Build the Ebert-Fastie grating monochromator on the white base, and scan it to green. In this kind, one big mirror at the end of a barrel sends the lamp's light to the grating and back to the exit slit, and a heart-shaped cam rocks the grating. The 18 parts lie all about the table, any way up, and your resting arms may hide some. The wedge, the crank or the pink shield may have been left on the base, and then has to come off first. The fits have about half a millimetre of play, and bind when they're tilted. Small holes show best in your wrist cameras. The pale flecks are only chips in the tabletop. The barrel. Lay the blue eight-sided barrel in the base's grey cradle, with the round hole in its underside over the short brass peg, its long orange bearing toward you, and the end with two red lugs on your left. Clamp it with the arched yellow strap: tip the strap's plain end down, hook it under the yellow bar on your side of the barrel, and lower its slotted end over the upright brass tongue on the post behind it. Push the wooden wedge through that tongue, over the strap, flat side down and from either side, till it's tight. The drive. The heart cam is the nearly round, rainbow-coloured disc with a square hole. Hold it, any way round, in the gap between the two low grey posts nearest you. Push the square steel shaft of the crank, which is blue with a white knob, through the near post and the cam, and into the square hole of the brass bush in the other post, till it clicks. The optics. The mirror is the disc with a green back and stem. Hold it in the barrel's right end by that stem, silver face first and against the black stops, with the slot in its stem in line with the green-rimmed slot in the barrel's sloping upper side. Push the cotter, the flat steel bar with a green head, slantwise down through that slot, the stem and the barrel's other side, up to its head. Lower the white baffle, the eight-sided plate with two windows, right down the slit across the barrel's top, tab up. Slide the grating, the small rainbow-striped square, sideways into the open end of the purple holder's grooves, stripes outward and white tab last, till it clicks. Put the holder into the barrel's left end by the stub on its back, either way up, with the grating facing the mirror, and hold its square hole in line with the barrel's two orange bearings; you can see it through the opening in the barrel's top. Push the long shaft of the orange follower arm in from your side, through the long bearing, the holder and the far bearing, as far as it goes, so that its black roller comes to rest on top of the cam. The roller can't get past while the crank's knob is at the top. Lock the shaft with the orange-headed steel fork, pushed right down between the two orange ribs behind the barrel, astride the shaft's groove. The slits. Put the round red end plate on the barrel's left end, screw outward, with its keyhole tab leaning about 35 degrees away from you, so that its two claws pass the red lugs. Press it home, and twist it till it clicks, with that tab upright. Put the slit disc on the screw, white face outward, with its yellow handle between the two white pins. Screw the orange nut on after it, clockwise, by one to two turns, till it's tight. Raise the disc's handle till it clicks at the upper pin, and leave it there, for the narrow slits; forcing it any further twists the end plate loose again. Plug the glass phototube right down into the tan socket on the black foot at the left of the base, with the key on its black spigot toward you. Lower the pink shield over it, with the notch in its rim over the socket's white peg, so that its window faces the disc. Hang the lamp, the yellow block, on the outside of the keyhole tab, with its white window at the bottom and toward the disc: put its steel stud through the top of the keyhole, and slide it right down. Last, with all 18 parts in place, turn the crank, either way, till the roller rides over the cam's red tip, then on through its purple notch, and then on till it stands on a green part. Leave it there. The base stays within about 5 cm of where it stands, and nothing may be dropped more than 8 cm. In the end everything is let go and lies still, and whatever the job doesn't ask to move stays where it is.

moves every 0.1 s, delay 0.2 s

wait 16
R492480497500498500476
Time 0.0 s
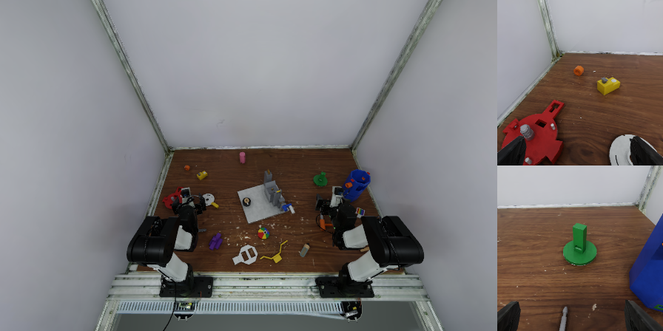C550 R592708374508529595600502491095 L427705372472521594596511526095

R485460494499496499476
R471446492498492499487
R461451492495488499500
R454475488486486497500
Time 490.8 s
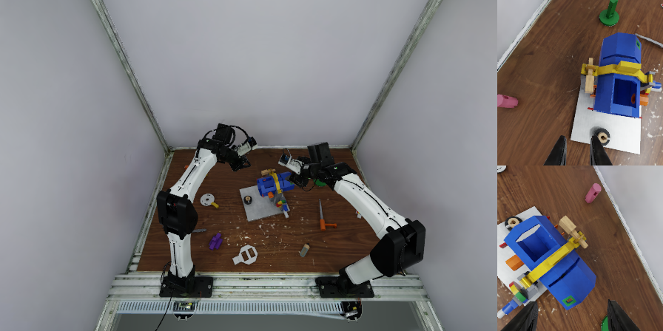C550 R542670379458571557549465580064 L496669392560574531543503410023

R491504508489517507500 L475466486508492493500
R495504505492513505500 L487469492508496494500
R495504506492513505500 L488468492509496494500
R495504507492513505500 L486471490509495494500
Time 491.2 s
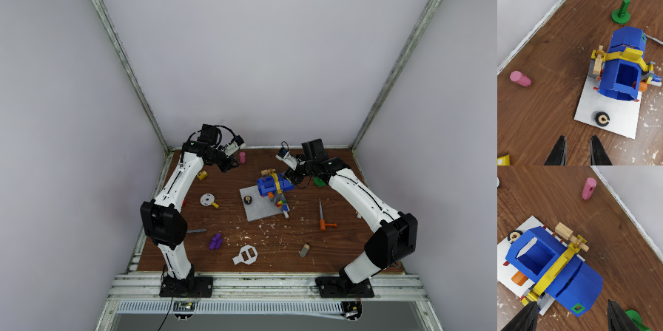C550 R538670381460574555562477575064 L484664388556574538554503416023

R491503509491515506500 L478473484508492494500
R493504507493512505500 L485471489509495494500
R493505506492512505500 L487470489510495494500
R493505507492513505500 L486475486509494494500
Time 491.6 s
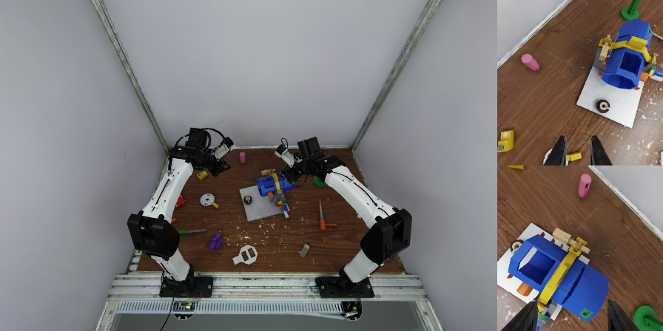C550 R536671383462575554571486569064 L475661382552574543562502422023

R491505509492515505500 L479480481507492495500
R493505507493512504500 L486477488509494495500
R493506506493513504500 L488477487509494495500
R493506507493514504500 L487484483508493495500
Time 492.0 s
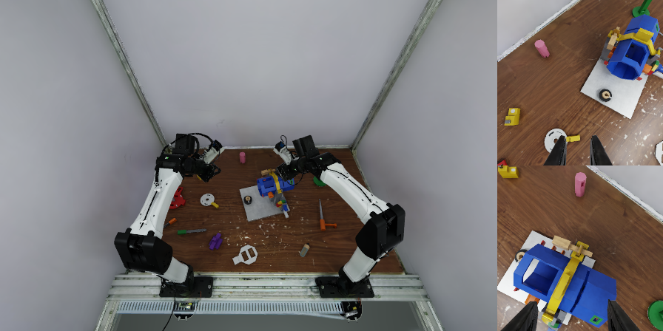C550 R533672385464577553579495561064 L465659375547573549571502429023

R491507508492515505500 L481488478507491495500
R493507507494512504500 L487484485509494495500
R494508507494512504500 L489484485509493496500
R494507507494512503500 L489490483508493496500
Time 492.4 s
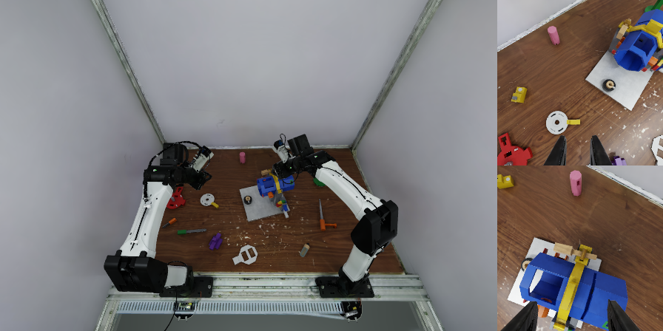C550 R530673386466579551586503552064 L457659367541573555579502438023

R491507508494513504500 L484495478507490496500
R493506506496510503500 L489491485508493496500
R494508505496510502500 L491493485509493496500
R495508506496510502500 L491498484508492496500
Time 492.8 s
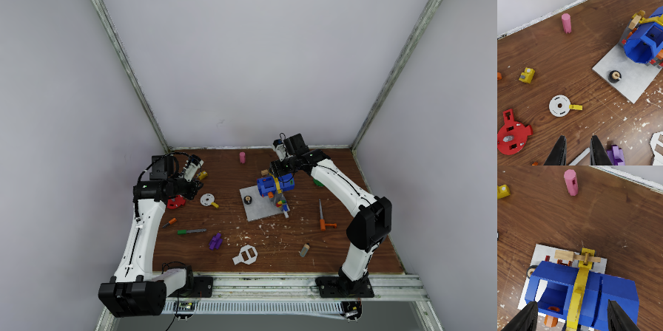C550 R528674388468580550590510542064 L450661358534573559586501449023

R493509508495511502500 L487504479508490496500
R495508507496509501500 L492495488509493497500
R495509507497508501500 L494498491509493497500
R496509506497507501500 L495503494509494498500
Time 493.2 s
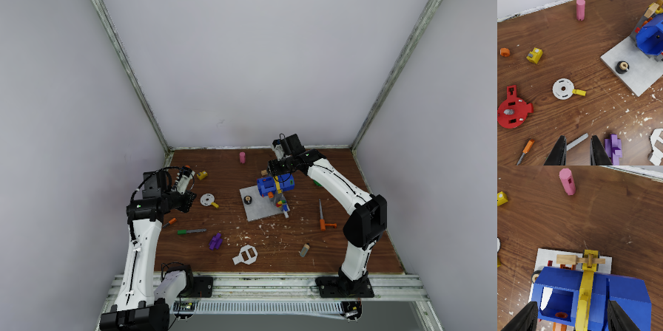C550 R526676389469581550593514534064 L444666348527573563592500461023

R495509507498507501500 L494508492508493498500
R495508508498506501500 L495501496510494498500
R495507507499505500500 L497493503511496498500
R495507509500504500500 L500488509511499499500
